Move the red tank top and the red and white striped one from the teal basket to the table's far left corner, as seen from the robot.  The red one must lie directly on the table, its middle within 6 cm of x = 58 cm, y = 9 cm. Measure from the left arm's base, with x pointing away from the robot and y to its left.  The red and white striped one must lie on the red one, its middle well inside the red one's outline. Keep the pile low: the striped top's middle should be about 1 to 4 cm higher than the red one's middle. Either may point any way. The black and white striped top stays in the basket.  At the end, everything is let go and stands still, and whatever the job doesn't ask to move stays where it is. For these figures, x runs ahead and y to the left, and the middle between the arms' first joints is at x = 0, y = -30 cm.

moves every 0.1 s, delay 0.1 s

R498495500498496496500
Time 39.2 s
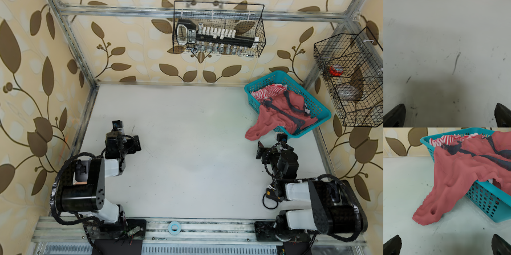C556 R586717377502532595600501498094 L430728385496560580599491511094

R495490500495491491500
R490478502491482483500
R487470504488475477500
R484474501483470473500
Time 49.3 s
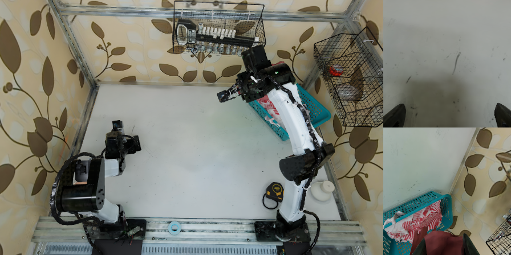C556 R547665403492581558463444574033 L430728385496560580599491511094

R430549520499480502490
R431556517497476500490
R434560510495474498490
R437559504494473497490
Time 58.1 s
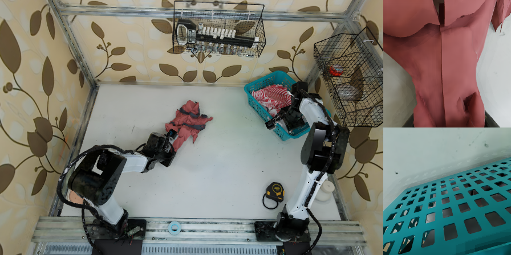C556 R613723402516596522471484594044 L479738374535578553583500444043

R499519498496499501465 L499506497499499500463
R495511498497498501486 L499506497499499500465
R494504498498499501491 L499506496499500500465
R494487499501499500491 L497494497498499500465
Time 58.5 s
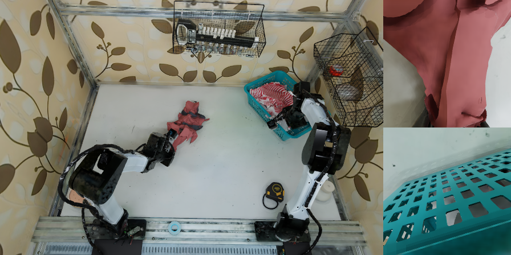C556 R615723402517596523471483594010 L479738374535577553583500445036

R494470500504498499491 L495481498
R493453501507498498491 L492458502498498501490
R493439503510498497491 L491436508500497500490
R493430506512499498491 L489422513501496500490
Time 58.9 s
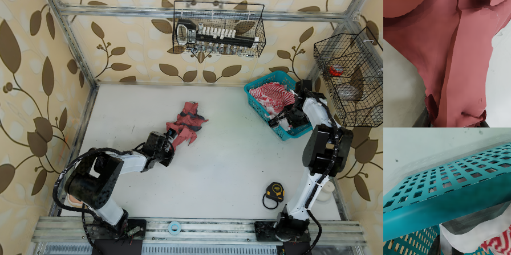C556 R615717401517595526471480594010 L478733373534579552584500445036

R494428506514500499491 L485421513501495500490
R495425504516502502491 L476431513499491500490
R495423502517504505491 L468438515499487500490
R495420503519506507491 L455444524502481499490
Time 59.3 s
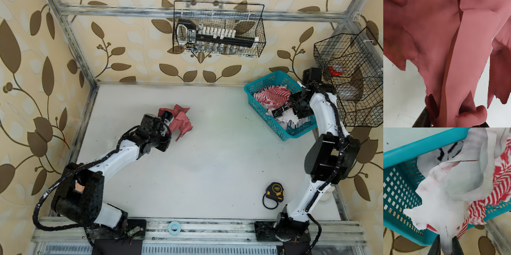C556 R613696403518590539471467590010 L475712379531578555587500451035

R495417504521506508491 L445445531505476499490
R497418503521507509491 L438446536507472498490
R498418503521507509491 L436446540509470498490
R497417503522507509491 L457459530508479498490
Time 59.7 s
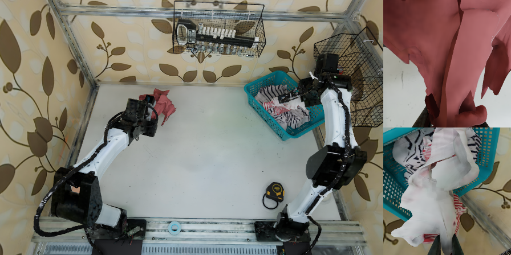C556 R612673405515582555478448583010 L458699388517577561596500473035

R496417503522507509491 L477473518506488499490
R497439504517505507491 L492483507504495500490
R501453508516504503492 L498485505504498500490
R505471508511504500492 L499483507505499499490
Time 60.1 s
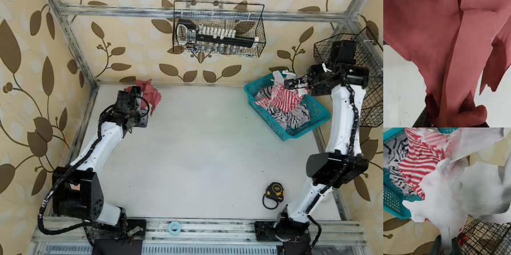C556 R610655404509575565487436576009 L450695393508576564599500487035

R507481508508504499492 L499481508506499499490
R507481507508503498492 L499481508506499499490
R507481508508503497492 L500484507505499500490
R507484508508503497492 L500490504504500500490
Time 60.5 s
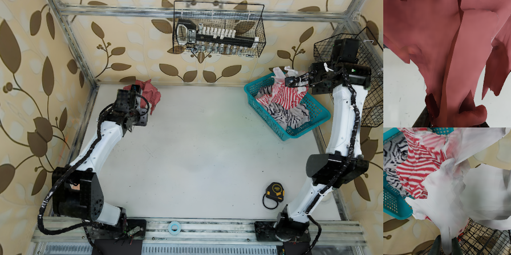C556 R609653404509574567488434575009 L450693394508575565599500488035

R507486508507503497492 L499494502
R506487507506502498492 L499496501
R505489506505501498492 L500496501
R504491505504501498492 L501497501
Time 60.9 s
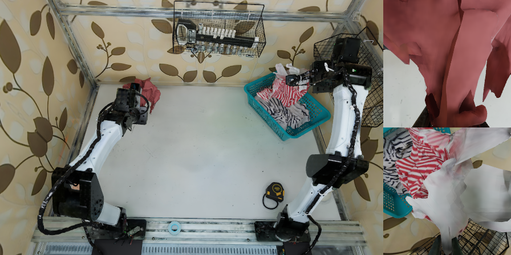C556 R610652405510572568489432573009 L450692395508574567599500488035

R503494504503500498492 L501497500
R502495503503500499492 L501498500
R501496502 L500499499
R501497501
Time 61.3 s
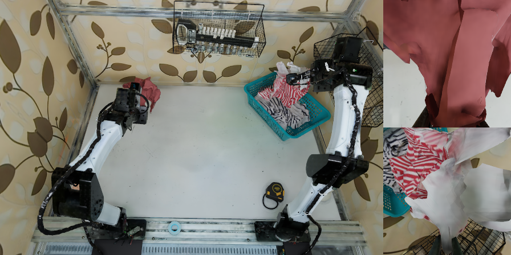C556 R611650406511571570489431572009 L450691395508573567599500488035

R500498501
L501501499
R498501498 L501502499
R496508493496499501492 L500503499
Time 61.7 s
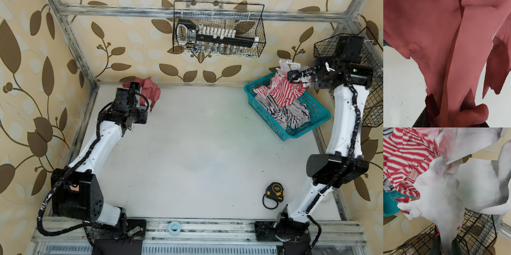C556 R612648408513566574489427568009 L450690395508573568599500488035

R496509491495499501492 L500503499
R496510491494499501492 L500503499
R494512493494498502492 L500503499
R494514495494498503493 L500503499
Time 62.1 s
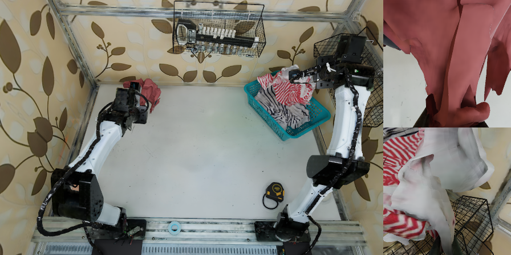C556 R613646407515565574488427567009 L450690395508573568599500488034

R494512497495499503493 L500503499
R495508499497499502493 L501503499
R495505500 L500502499
R497503501
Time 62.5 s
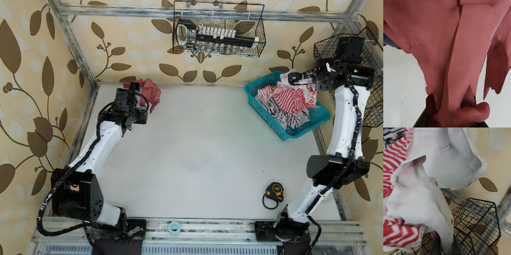C556 R612649406514569571488430570009 L450691395508573568599500488034

R498502501
hold
hold
hold
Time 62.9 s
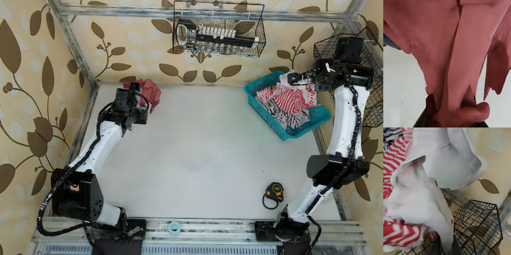C556 R612650406514569571488430571009 L450691395508573568599500488034

hold
hold
hold
hold
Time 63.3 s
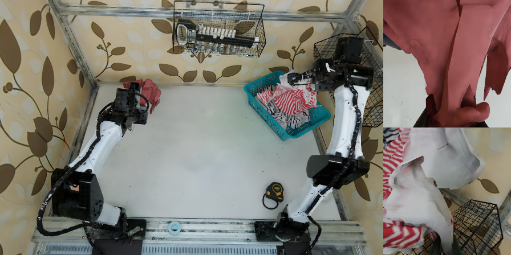C556 R612650406514569571489430571009 L450691395508573568599500488034

hold
hold
hold
hold
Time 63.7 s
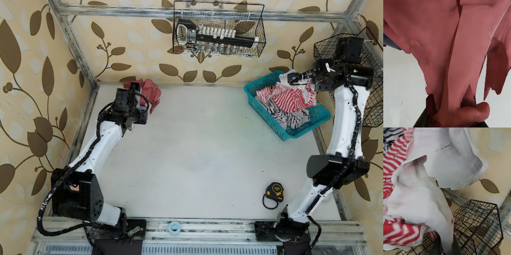C556 R612650406514569571489430571009 L450691395508573568599500488034

hold
hold
hold
hold
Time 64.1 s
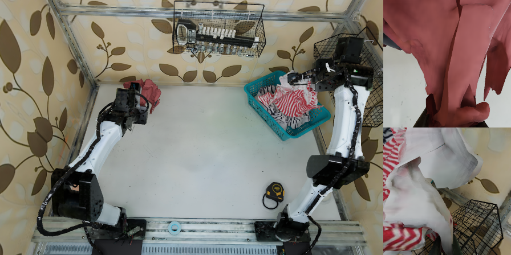C556 R612650406514569571489430571009 L450691395508573568599500488034

hold
hold
hold
hold
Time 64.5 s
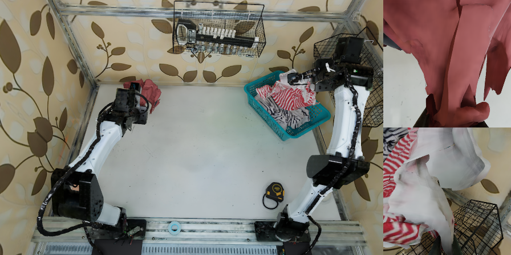C556 R612650406514569571489430571009 L450691395508573568599500488034

hold
hold
hold
hold
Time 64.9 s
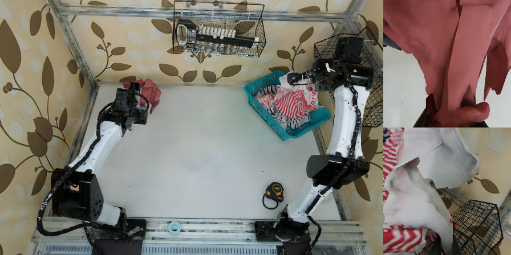C556 R612650406513569571489430571009 L450691395508573568599500488034

hold
hold
hold
hold
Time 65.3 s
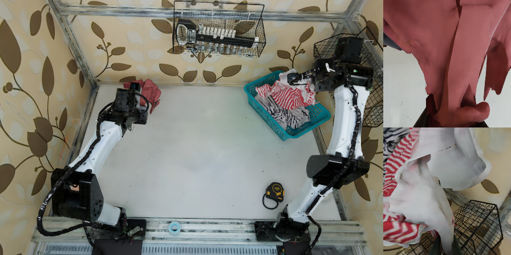C556 R612650406513569571489430571009 L450691395508573568599500488034

hold
hold
hold
hold
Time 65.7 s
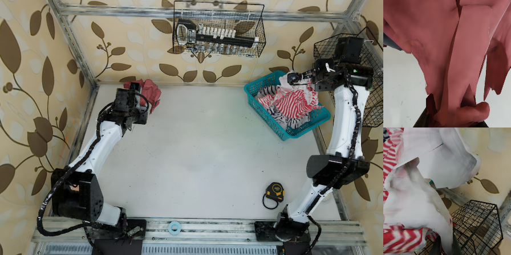C556 R612650406513569571489430571009 L450691395508573568599500488034

hold
hold
hold
hold
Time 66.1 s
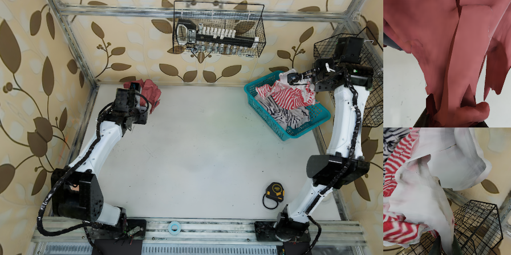C556 R612650406513569571489430571009 L450691395508573568599500488034

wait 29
R488500500500500502493 L492501508500497500490
R476501499501501503493 L483502517501494500490
R453502498502503505493 L468504533502490500490
R438501495503506507493 L455505549505486500490
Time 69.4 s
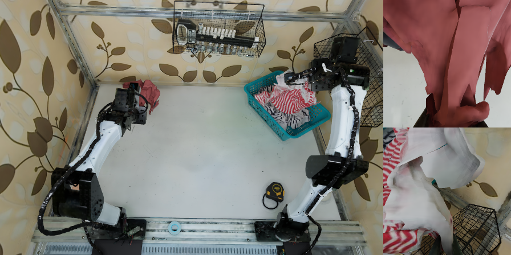C556 R607651407512570570489430571009 L448692396507574567600500490034

R431493493506508508493 L453503559508485500490
R433488492508511509493 L457501561512486500490
R437492492507512510493 L466503560514488501490
R439497493506513511493 L472506559516489501490
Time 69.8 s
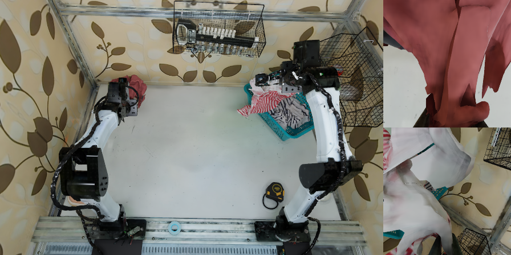C556 R581651406508568573493428569009 L434699410497574567600501504034

R439501494505514511493 L475510559517489501490
R441503497505515511493 L475511560517489501490
R444515502503516512493 L479514544516491501490
R445526507501516513493 L483515528515493501490
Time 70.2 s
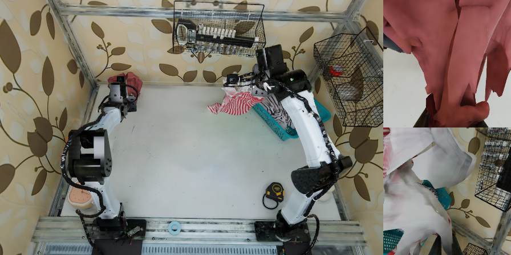C556 R556652403504567575503425566009 L429709423491569572599502511034

R447536509499516515493 L488519507512495501490
R447541511499516516493 L492528495508496500490
R447545511499516517493 L493535487502497499490
R445549511498516517493 L494534485499497499490
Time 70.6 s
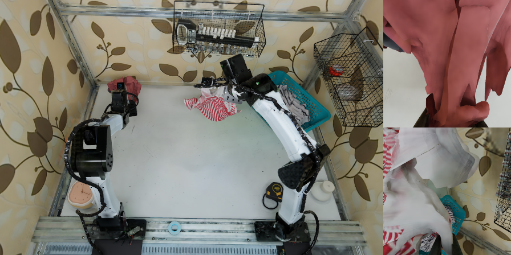C556 R536663404502569572518429568009 L427718423489564576599501514034

R445551509497515517493 L495532482494498498490
R445551506496515516493 L498537476489499497490
R453545496495514513493 L500540471482500496490
R459541486494513511493 L501542467476500495490
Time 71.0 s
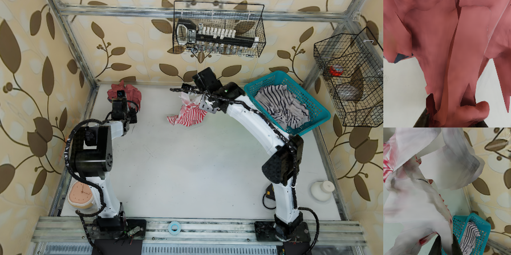C556 R517680405500573568535436569009 L426725418488566574599502515034

R468541472491512506493 L502540464471500494490
R474539464490512503493 L504536463467500493490
R480542459488512499493 L505532464464500492490
R483546458487512497493 L506534460461500492490
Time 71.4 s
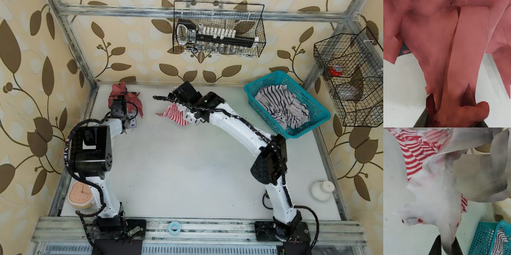C556 R504692397498579562545445571009 L426730412490580559599502515034

R487550460488512494493 L506535461467500493490
R490550462490511493493 L505533463474500495490
R492550464492510492493 L506533463479500496528
R493550465494509491493 L506532466481501496528
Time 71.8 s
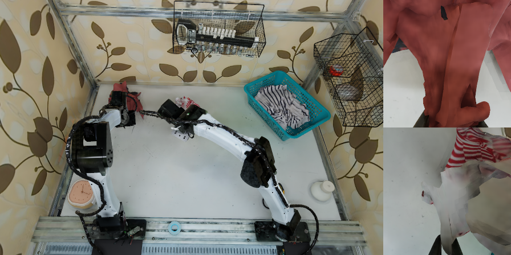C556 R495705385503585553549452573009 L426730410492588547599501515035

R495553466494509489493 L505531469483501496540
R496556465495508487493 L504526477487501497520
R498554466497508486493 L502520482490500498511
R498546467500507487493 L500513487493500499500
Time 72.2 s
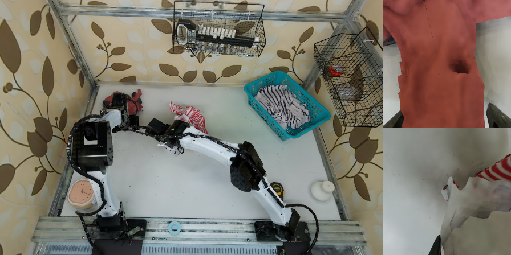C556 R488719375509587549550454573009 L428736404495593536599500514078

R498538469502506488493 L499506492496500500500
R498534470503505489493 L498501497
R504524481503505490525 L496493495502500501500
R509516490501504492525 L494486490504500501500
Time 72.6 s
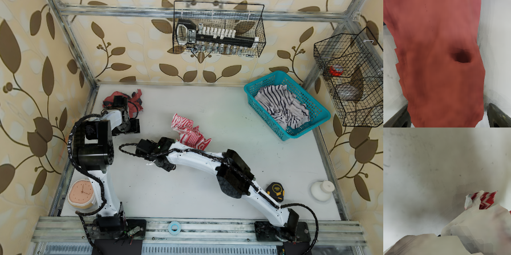C556 R483730365516585550549449571011 L428738401496595531599500514079

R511509496500504494519 L491471482509501502509
R513505500500503494500 L489457475512501502509
R511493497500501496500 L491445476516503502510
R509482494499500499500 L494439481520505502506
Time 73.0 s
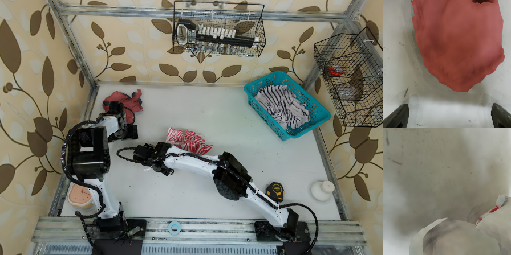C556 R482732363517585550550448570032 L426735391496595532599500513088

R506462488498498504500 L506445479519508502500
R504442483498497510500 L516453473517511501500
R520435485499500515500 L528460469515514501500
R535438489500503519500 L536462466514517500500
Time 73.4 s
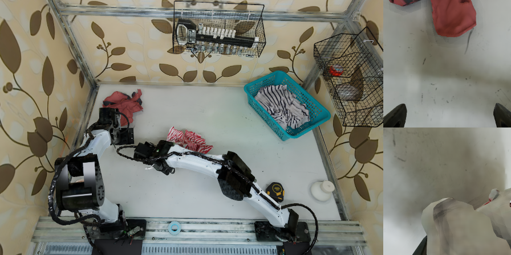C556 R482725361512586549552452571032 L426721380497589546600499507092

R560457499500509521500 L545467466513519500500
R572472511501515523500 L548471466511519500500
R580481520502519525500 L551479468509518499500
R578482522503520528500 L552485470507517499500
